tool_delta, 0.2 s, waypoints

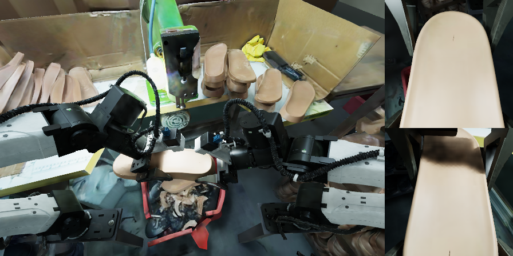R 24 414 199, -86 51 7, 5 -6 100, 83. L -56 410 206, 70 71 -3, -6 2 -100, 87. Camera 483, 1 79 62, 100 -1 0

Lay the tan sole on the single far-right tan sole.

R499502500500500500472 L501499499501500500507
